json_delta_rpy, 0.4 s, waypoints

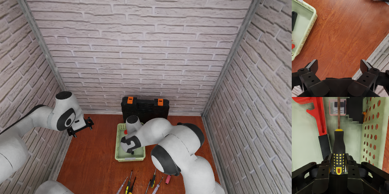R 427 21 61, 1 -2 -100, 6 -100 2, 24. L 370 326 314, 0 0 -100, -57 82 0, 85. Camera -121 -52 1157, 69 0 -73, 2 -100 1

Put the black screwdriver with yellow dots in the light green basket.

{"right": {"position": {"x": 3.0, "y": 4.1, "z": -8.9}, "rotation": {"roll": 0.7, "pitch": 1.0, "yaw": 0.4}, "grip": 0.00}, "left": {"position": {"x": -0.1, "y": -0.1, "z": -0.1}, "rotation": {"roll": 0.0, "pitch": 0.1, "yaw": 0.0}}}
